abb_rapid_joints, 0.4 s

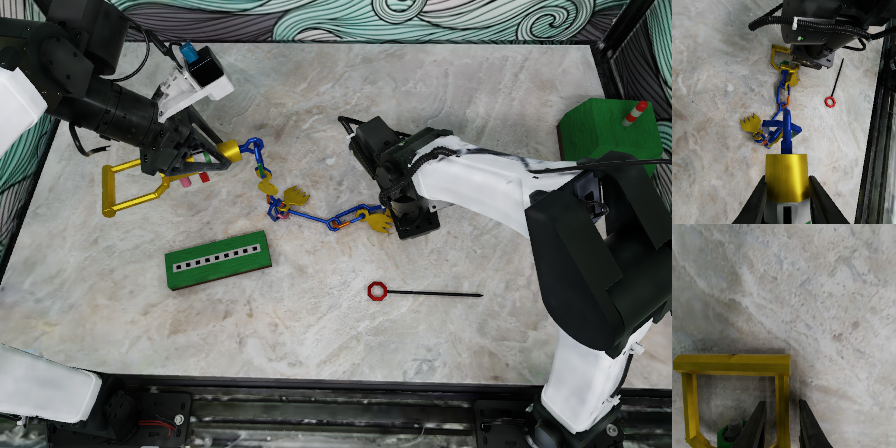R joints 35 114 75 -48 18 110, 328 -136 21, 21 -22 -95, -95 -27 -14, 22. L joints -8 94 89 -72 41 50, 315 151 230, 8 -68 -73, -90 -35 24, 28. Camera -2 -18 698, 42 3 -91, 2 -100 -2
T_ROB_R: MoveAbsJ [35.2,114.0,74.9,-48.4,17.6,109.7], vmax, fine, tool0;
T_ROB_R: g_MoveTo 22.3;
T_ROB_L: MoveAbsJ [-8.0,94.1,88.8,-71.5,41.1,49.9], vmax, fine, tool0;
T_ROB_L: g_MoveTo 28.1;

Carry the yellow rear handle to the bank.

T_ROB_R: MoveAbsJ [35.1,114.5,74.8,-48.0,17.1,109.4], vmax, fine, tool0;
T_ROB_R: g_MoveTo 22.1;
T_ROB_L: g_MoveTo 0.0;
